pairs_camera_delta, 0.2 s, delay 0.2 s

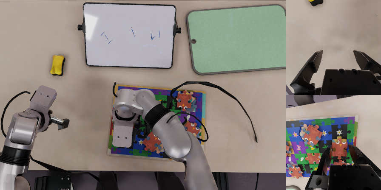R -47 100 827, -2 52 85, -100 -8 3, 44. L -271 66 823, 10 -2 99, 94 32 -9, 86. Camera 859, -1 -24 -97

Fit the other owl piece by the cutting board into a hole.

R: position x=-1 y=+6 z=+9 rotation rx=+1.2 ry=+0.3 rz=-1.3 grip=-6 | L: position x=+0 y=+0 z=+0
